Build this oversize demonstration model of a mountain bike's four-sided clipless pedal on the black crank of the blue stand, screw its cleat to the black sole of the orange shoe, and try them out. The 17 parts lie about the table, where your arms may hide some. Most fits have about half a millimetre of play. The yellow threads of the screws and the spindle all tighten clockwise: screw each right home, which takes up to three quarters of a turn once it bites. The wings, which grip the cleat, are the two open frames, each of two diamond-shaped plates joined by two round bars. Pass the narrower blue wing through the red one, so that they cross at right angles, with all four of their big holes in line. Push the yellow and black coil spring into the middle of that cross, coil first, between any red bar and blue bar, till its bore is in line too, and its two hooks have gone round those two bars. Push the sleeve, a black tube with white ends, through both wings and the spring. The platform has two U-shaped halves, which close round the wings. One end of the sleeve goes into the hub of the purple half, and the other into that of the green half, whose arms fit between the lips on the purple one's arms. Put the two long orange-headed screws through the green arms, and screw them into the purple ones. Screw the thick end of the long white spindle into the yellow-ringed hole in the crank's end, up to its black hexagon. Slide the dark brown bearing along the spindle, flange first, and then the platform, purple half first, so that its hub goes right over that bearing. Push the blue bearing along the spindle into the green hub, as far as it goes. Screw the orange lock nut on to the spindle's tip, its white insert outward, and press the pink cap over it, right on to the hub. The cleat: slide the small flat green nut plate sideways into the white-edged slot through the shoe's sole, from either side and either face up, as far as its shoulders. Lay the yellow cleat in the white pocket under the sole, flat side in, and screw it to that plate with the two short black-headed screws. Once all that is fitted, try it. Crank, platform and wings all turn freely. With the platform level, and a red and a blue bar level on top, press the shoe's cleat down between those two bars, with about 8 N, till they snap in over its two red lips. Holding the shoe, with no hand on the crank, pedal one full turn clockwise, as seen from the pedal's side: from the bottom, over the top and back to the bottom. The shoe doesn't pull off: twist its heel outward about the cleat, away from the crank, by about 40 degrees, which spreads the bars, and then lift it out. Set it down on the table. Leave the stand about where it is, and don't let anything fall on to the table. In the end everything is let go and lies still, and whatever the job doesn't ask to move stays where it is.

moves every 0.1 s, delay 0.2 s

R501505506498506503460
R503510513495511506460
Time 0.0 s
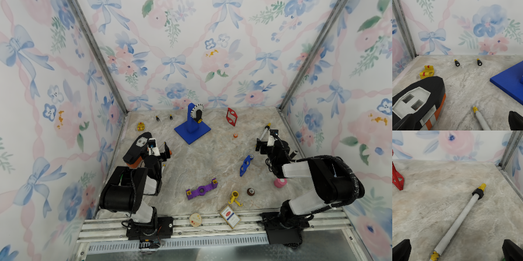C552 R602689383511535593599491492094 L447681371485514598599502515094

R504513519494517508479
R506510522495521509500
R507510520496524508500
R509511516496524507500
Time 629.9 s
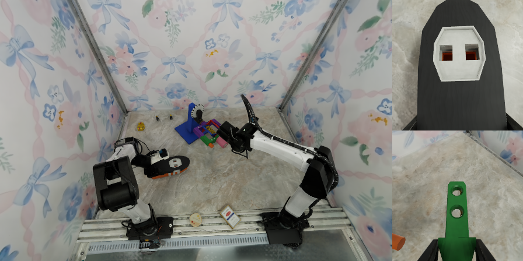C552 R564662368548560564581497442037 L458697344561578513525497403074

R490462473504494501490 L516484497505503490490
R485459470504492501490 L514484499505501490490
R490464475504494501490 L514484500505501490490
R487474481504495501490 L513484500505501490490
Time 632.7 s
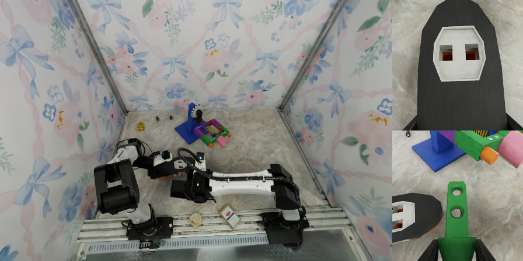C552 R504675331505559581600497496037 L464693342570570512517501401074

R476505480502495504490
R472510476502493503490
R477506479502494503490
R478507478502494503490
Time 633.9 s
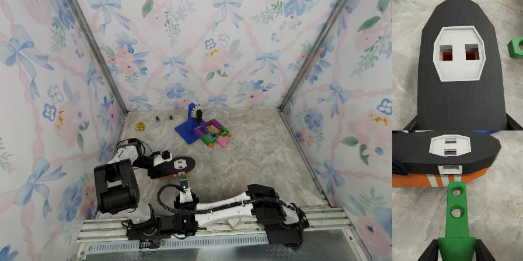C552 R488692310489558580599499515037 L464693342570570512517500401074

R494498497
R496498500
R498500503
R500503504
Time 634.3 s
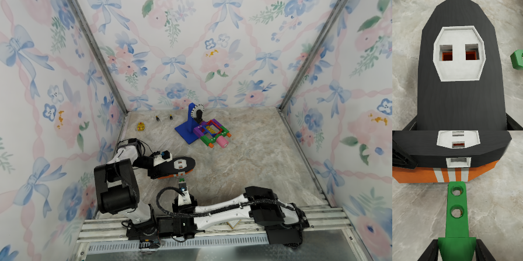C552 R486694309486558580599501516037 L464693342570570512517500401074

R501503505
R501501504
R501499503
R501497503
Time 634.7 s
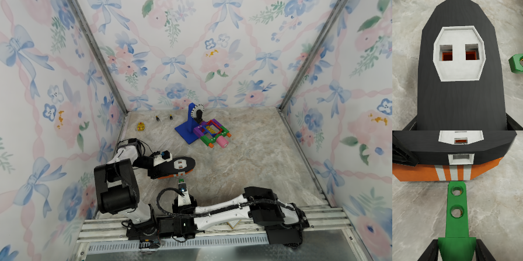C552 R485695309485558580598501518037 L464693342570570512517500401074

R501497503
R502497502
R502497502
R501498502
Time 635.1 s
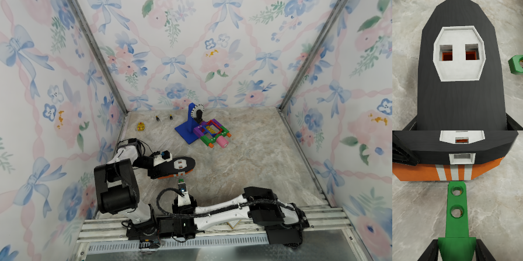C552 R485695309485558580598501518037 L464693342570570512517500401074

hold
hold
hold
L499505500
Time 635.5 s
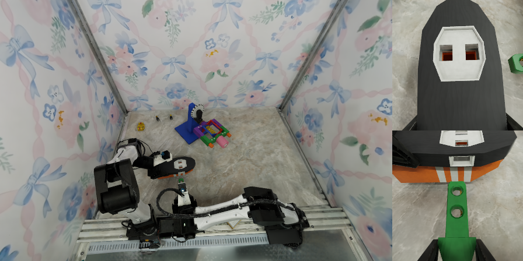C552 R485695309485557581598501518037 L464693342570570512517500401074

L498509500500500502490
L498512499
L498510498
L499512496
L499513494498500501490
L500512493
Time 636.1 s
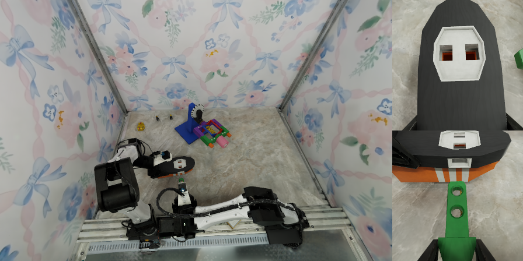C552 R485695309485557581598501518037 L463695343569571513517502401074

L499512493
L499513494498500502490
L499511494
L500509494
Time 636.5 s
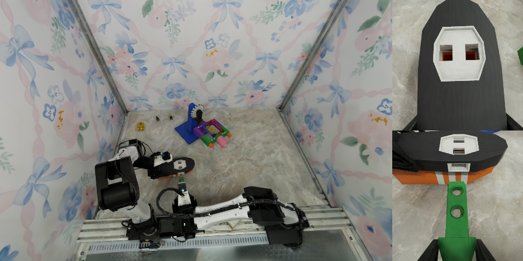C552 R485695309485557581598500518037 L463697343568572513517502401074

L500506494
L501506493
L501506493
L501506493
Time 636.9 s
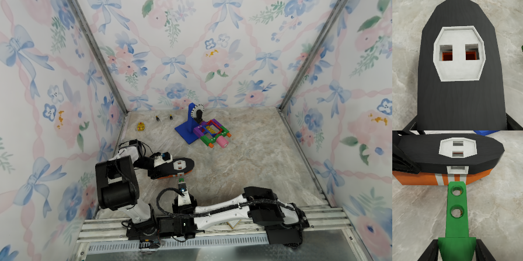C552 R485695309485557581598500518037 L462698343568573513517503401074

L501504494
L500503496
L500503496
L500503496
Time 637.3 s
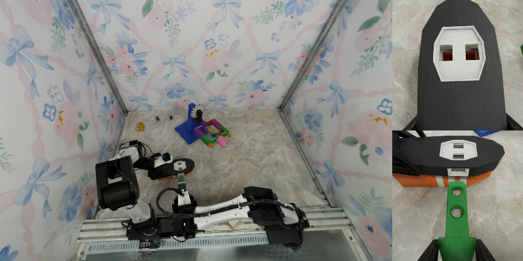C552 R485695309485557581598501518037 L463699343568572513517502401074

L500503496
L500503496
L499503496
L499503496
L499503496
L500503497
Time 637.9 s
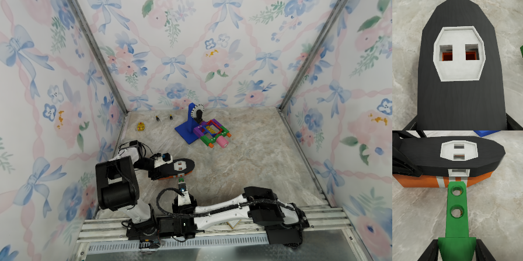C552 R485695309485557581598501518037 L463699342568572513517502401074

L499503497
L499503497
L499503497
L499502497
L499502497
L499502497
R500502504 L499502497
R500503507 L499502497
R500504509 L499502497
R500504507 L499502497
R501506506500501500490 L499502497
R502507506 L498502497
R502509507 L498502497
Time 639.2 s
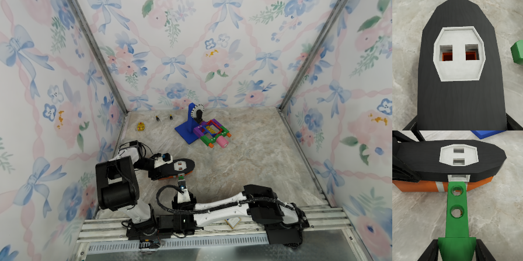C552 R485695312486556581599501517037 L463699342568572513517502401074

R502509508 L499502498
R503509505 L499502497
R503509502 L499502497
R502508499 L498502498
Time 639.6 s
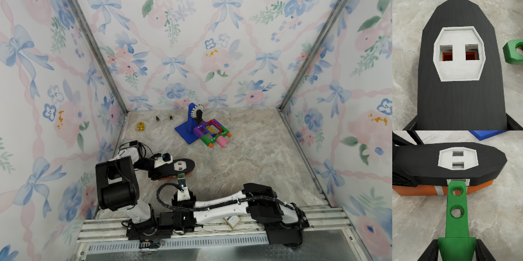C552 R485695314486556582599501516037 L463699342568572513517502401074

R502507499 L499502498
R503507499 L499502498
R503507499 L499502498
R502506499 L499502498
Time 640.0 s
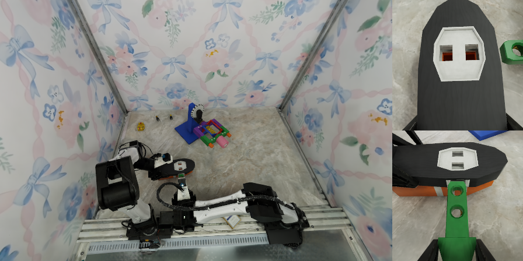C552 R485695315486556582599501516037 L463699342568572513517502401074

R501504499 L499502498
R500502499 L499502498
R500502499 L499502498
hold
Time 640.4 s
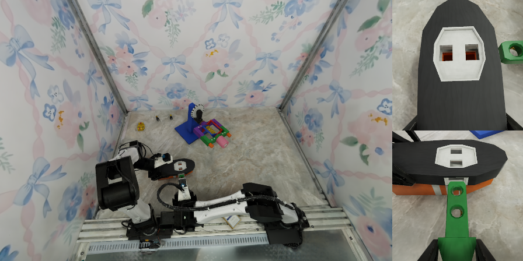C552 R485697315486556582599500516037 L463699342568572513517502401074

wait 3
R499501497
R499501494499499499490
R499500495
R498498497
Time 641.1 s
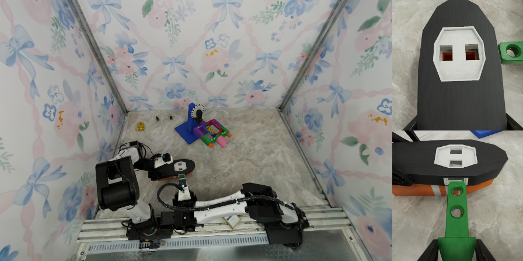C552 R485697315487556582599500516037 L463699342569572512517501401074

R498497497
R498497497
R498497497
R498497497
R498497497
R498497497
R499498498
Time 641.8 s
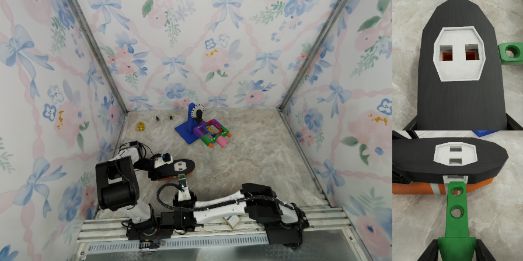C552 R486698314487557581599499516037 L463699342569572512517501401074

hold
hold
hold
R500499504500500501507
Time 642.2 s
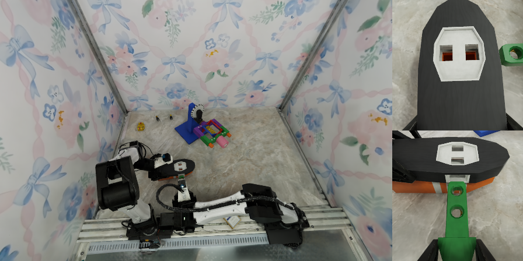C552 R485697314486557581599499517037 L463699342569572512517501401074

R500499507
R500499507
R500499507
R501499509
R501499511
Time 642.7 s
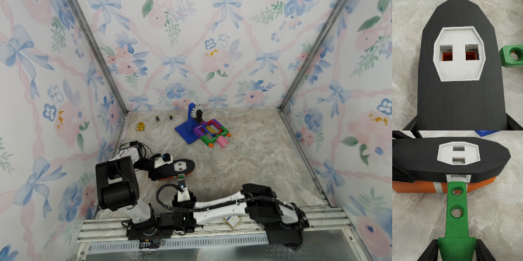C552 R485697313486557581598499517038 L463699342569572512517501401074

R502499512
R502498512
R502498511
R503498509
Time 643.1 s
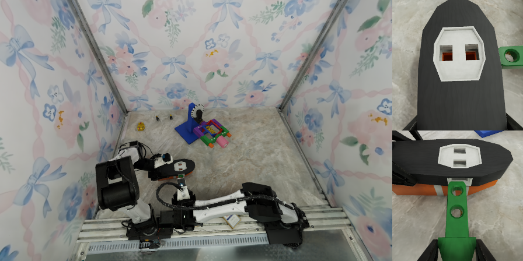C552 R484697315486557581598500517038 L463699342569572512517501401074

R503499507
R503499507
R503498507
R503498507
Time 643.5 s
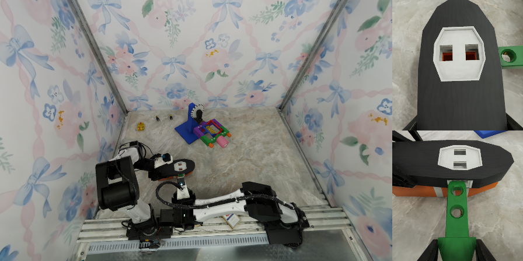C552 R484697316486557581598499518038 L463699342569572512517501401074

R503498507
R502497507
R502496507
R502495506
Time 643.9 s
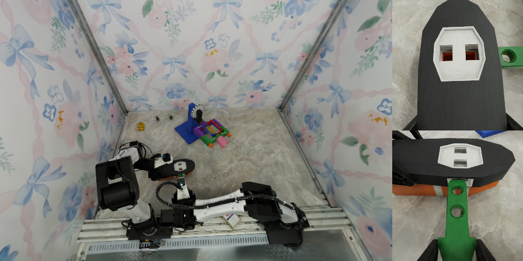C552 R484698316485557581598499519038 L463699342569572512517500402074

R502495506
R502496505
R501497505
R500497499
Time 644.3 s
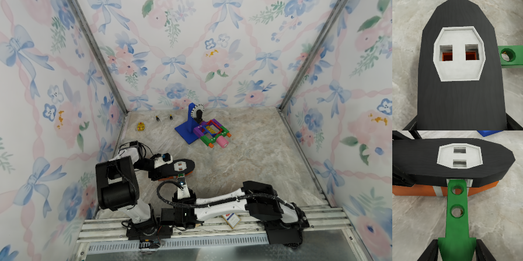C552 R485698317485558580598499518038 L463699342569572512518500402074

R500497495
R500497495
R500497495
R500497496
R501497498
R501497498
R501498498
R500498499
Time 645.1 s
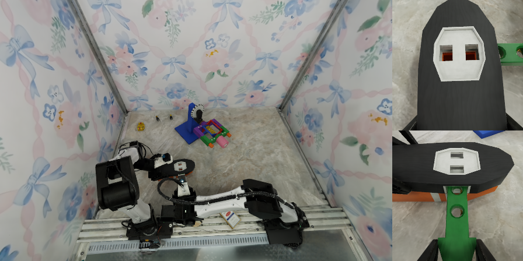C552 R485698319486558580599500517038 L463699342569572512518500402074

R500498500
R500498500
R500498501 L499501502
L499501502
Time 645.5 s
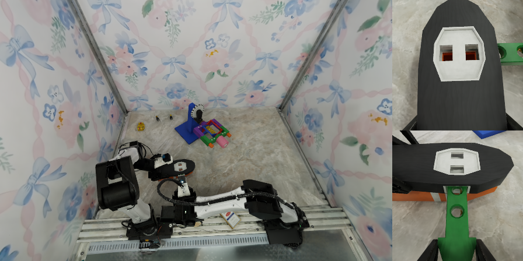C552 R485697318486558580598500517038 L463699341569572512517500401074

R500498501 L499501502
L499501502
L499501502
L499501502
L498501502
R499498506 L498501502
R499498511 L498501502
R498498515 L499501502
R496498517 L499501502
R496498521 L499501502
R496499524500501500500 L499501502
R496499525 L499501502
R495500523 L499501502
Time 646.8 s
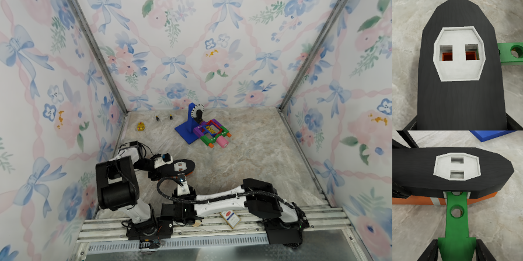C552 R484697321486557581598499518038 L463699341569572512517500401074

R496501518 L498501502
R496502521 L498501502
R496502524 L498501502
R495502526 L499501501
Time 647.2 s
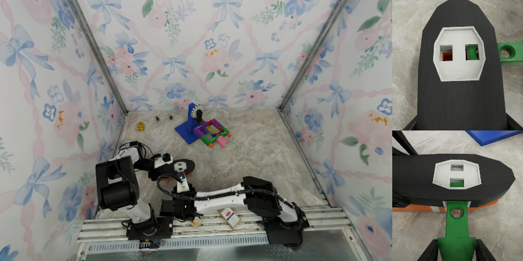C552 R484696323486557581598498518038 L463699341569572512518500402074

R494502528
R494501528499500501500
R494501527
R495502524
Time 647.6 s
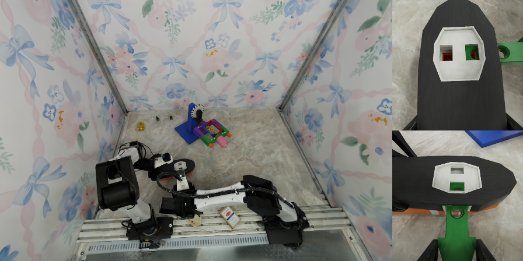C552 R484696325487557581598497518038 L463699342569572512518499402074

R495501520
R495501519
R495502519
R495502519
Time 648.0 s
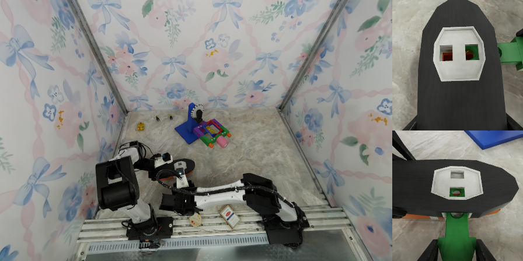C552 R484696327487557581598496519038 L463699342569571513519499402074

R495502519
R495501517 L499501499502502501490
R496501513 L499501498
R498501505 L500501498
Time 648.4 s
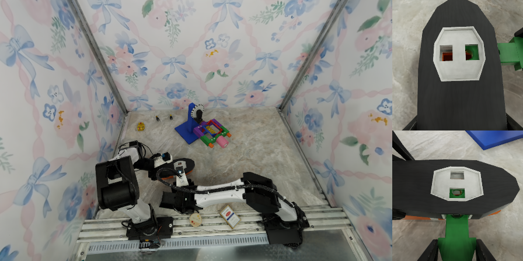C552 R483697330486558580598497519038 L463699342569572514520500402074

R499501499 L500501498501503501490
R499501497 L500501497
R499501496 L499501498
R500501495 L499501498
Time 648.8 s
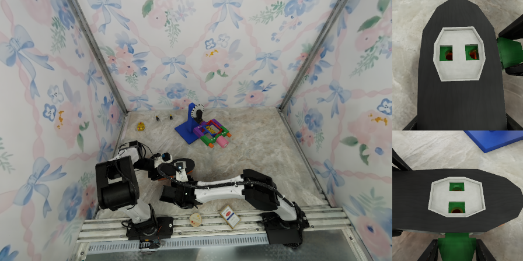C552 R482697333486559580598498519038 L463699342569571514519500402074

R500501495
R500501495
R500501495
R500501496
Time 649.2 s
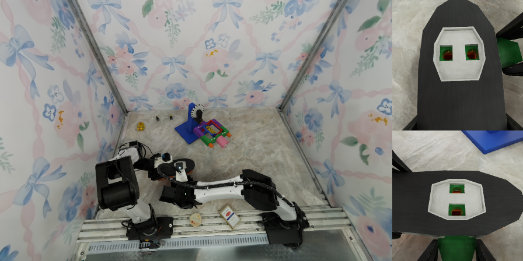C552 R482697333486558581598498518038 L463699342569571513518501402074

R500501497
R501501498
R501501498
hold
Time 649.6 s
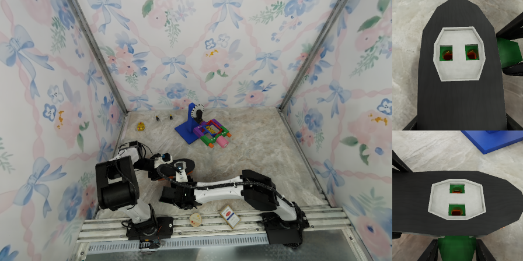C552 R482697333486557581598498518038 L463699342569571513518501402074

hold
hold
R500501503
R500501506499500501500
R499501505
R498501504
R498501504
R498501504
R498500504
R498501504
R498500503
R498500503
R498501503
R498500503
R498500502
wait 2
